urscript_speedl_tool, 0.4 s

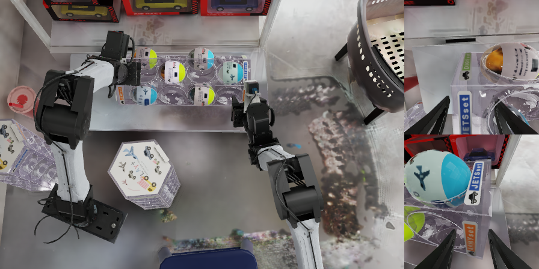R 125 1338 422, -19 55 81, 98 11 16, 57. L -234 1303 484, 0 95 30, 100 1 -3, 73. Camera 1544, 0 97 23, 100 0 0

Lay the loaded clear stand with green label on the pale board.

speedl(in_tool([-0.001, -0.004, -0.065, 0.01, 0.00, -0.02]), a=5) # right
rq_move(100) # right
speedl(in_tool([0.000, 0.001, -0.069, 0.00, -0.02, -0.01]), a=5) # left
rq_move(57) # left
